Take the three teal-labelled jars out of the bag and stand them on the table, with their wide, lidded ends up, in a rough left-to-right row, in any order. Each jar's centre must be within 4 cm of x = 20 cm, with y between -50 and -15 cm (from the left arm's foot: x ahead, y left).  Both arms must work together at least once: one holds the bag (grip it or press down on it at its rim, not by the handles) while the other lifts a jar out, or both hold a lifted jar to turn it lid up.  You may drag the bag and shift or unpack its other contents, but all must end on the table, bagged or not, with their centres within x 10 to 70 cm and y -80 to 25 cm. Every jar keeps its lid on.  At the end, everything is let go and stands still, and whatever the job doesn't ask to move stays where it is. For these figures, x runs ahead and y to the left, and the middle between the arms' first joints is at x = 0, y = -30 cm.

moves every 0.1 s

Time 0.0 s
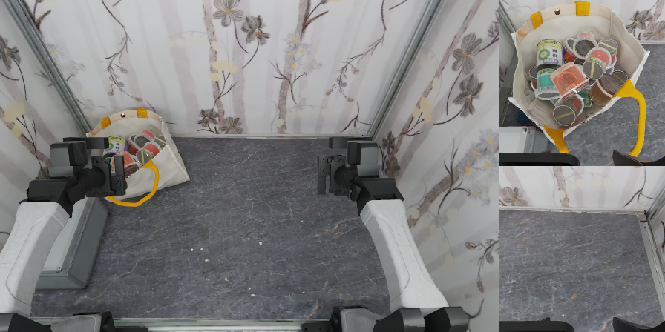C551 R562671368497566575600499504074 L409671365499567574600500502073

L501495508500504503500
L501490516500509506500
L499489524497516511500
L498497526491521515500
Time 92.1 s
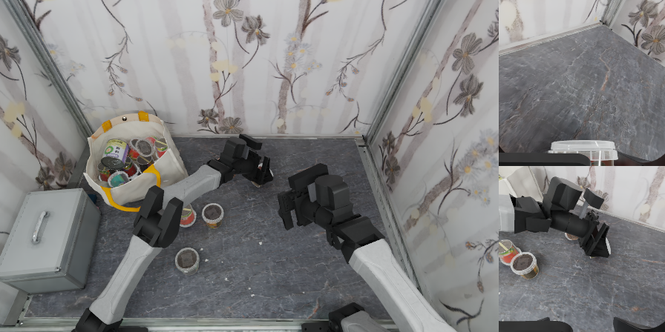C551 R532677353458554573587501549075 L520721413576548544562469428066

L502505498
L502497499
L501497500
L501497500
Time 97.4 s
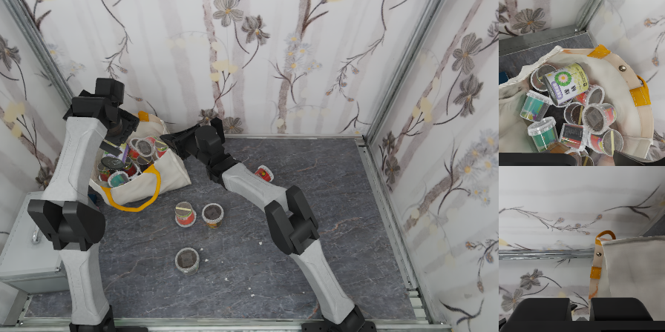C551 R435666408428507569506600496000 L409671404464580548539466586074

R498533500495501499500 L476560497486474502500
R498536500494501498500 L481559493486476504500
R498534500495500497500 L484562490486478505500
R498531499495500497500 L487559490487481506500
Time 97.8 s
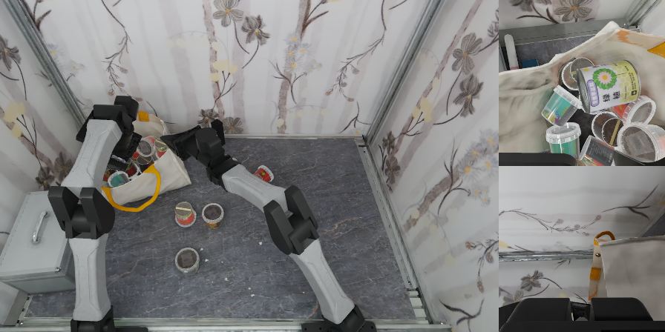C551 R435667408429507570505600495000 L404691401453585523519484597074

R498529499496500497500 L489557486487483506500
R498528499496500498500 L491550487488487505500
R498528499496500498500 L494544490489492504500
R498525499496500497500 L496528493493495503500
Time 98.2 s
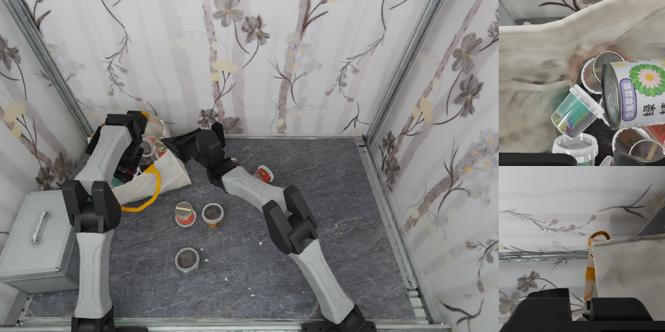C551 R435672408429509570506600493000 L402706399448585508508495600074

R498517499497500498500 L498515494496498503500
R499505499 L498506495498499502500
R499503499 L498504493497500502500
R499503498 L499503495
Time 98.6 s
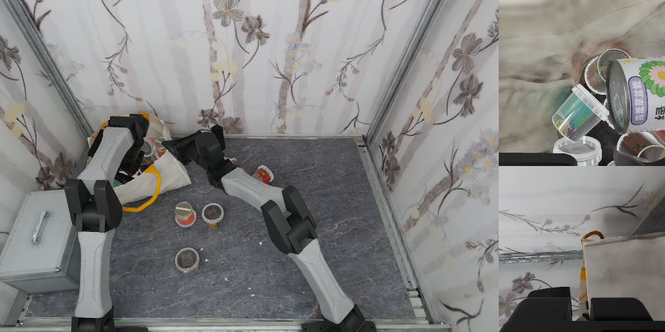C551 R435673408429511570507599492000 L402708398447585506507497600074

R499503499 L499502495
R499503499 L499502496
R499503499 L500501497
R499503499 L500499498
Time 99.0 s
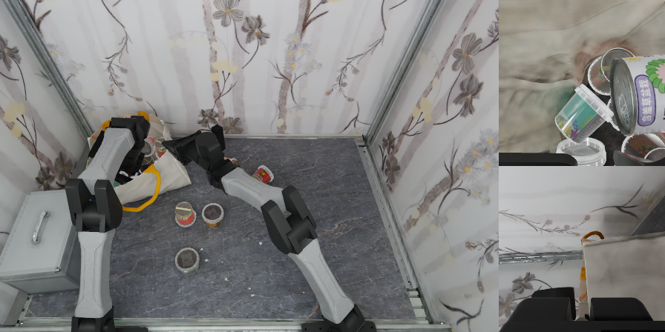C551 R435673408429511570506599491000 L402709397446584504507499600074

R499503499 L500498499
R499503499 L500498500
R499503499 L500497500
R499503499 L500497500
R499502499 L500497501
R499502499 L500497500
R499502499 L500497500
R500502499 L500497500
R500504499 L502503500
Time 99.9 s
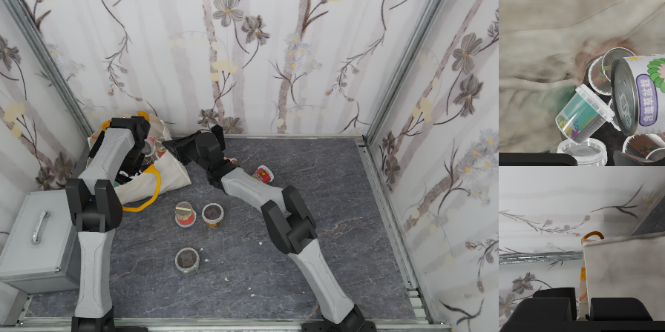C551 R435673408429511570506599491000 L402710396446584503507500600074

R500506499 L504509500
R500508499 L505513501
R500509499 L504512502
R499511499 L502509503503499499500
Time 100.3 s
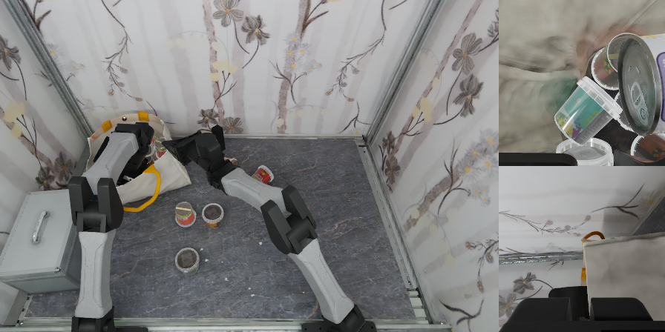C551 R435673408429510570506600492000 L403716396446584502507502600074

R500512499 L501507503503499499500
R499513499 L501506503503499499500
R499513499 L500505503503499499500
R500513499 L500501503503500499500
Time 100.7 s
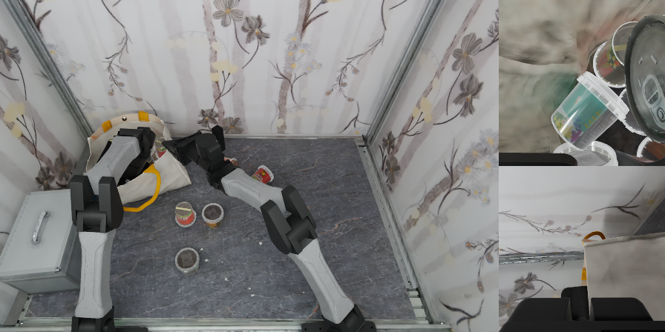C551 R435673408429509570505600492000 L403721395446584502506502600074

R499513499 L501497504503500499500
R499513499 L501494504503500499500
R500513499 L501493504503500499500
R499513499 L501493504503500499460
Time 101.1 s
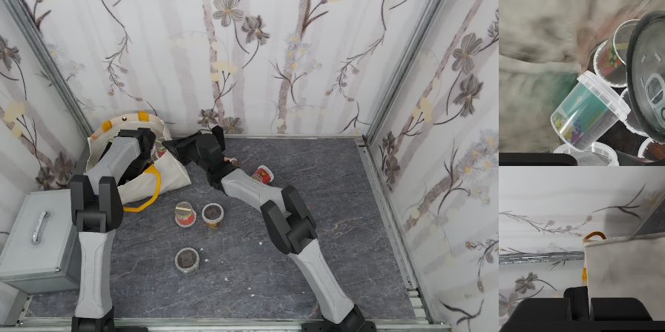C551 R435673408429508570505600493000 L403721396446584502506501600070

R500513499 L501493504503500499460
R500512500 L501494503502500499460
R500512500 L501494503502500499460
R500512500498500497500 L501494503502500499460
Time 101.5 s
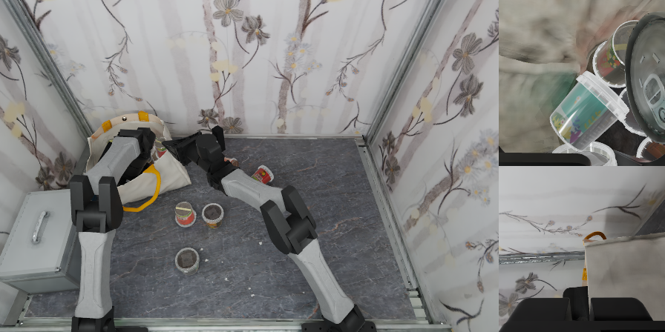C551 R435673408429508570504600493000 L403721396446584502506501600066

R500512500 L501495503
R500512500 L500496503
R500512500 L500497502
R500512500 L500499502
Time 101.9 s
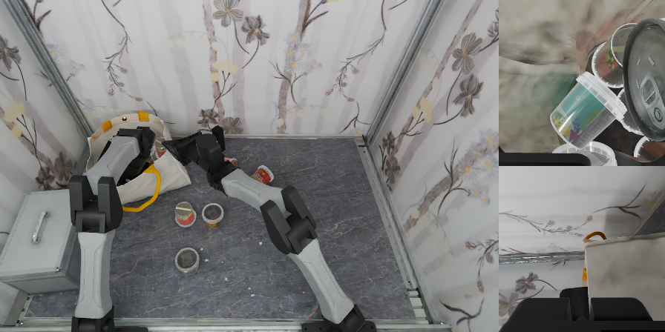C551 R435673408429508570504600493000 L403720396446584503506500600066

R500512500 L500499502
R500512500
R500512500
R500512500
R500512500
R500512500
R500512500
R500512500
R500512500
R500512500
R500512500 L500490501
R500512500 L499480500501500500490
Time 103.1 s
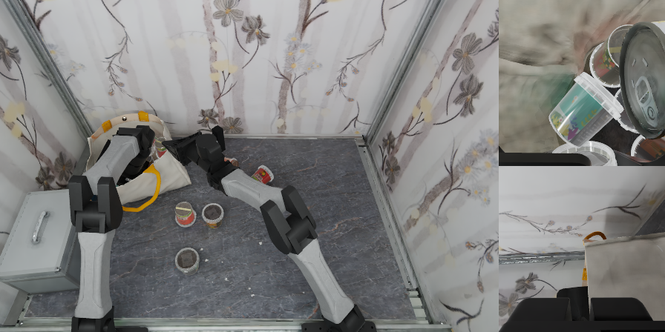C551 R435673408429508570504600493000 L403718397447585504507499600066

R500512500 L498473502503500501490
R500512500 L496470504505500502490
R500512500 L495467506507500503490
R500512500 L494464508508501504490
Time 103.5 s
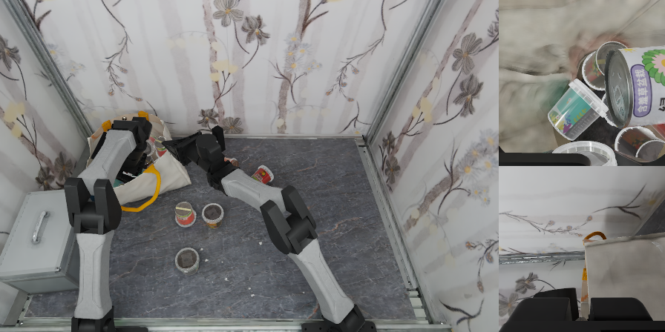C551 R435673408429508570504600493000 L403709399447584510507492599066

R500512500 L492462510510501505490
R500512500 L490462509510501506490
R499512500 L489462509510501507490
R500512500 L488461509511501508490
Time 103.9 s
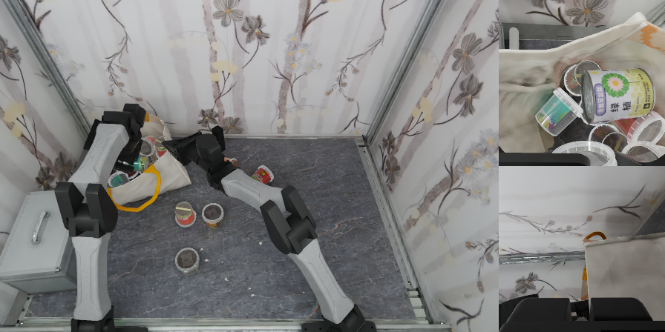C551 R435673408429508570504600493000 L403695404447581524509477597066

R500511500 L489456509512500508490
R499512499 L489451507513500508490
R500511500 L492443505516501508490
R500512500 L494436503517502507490
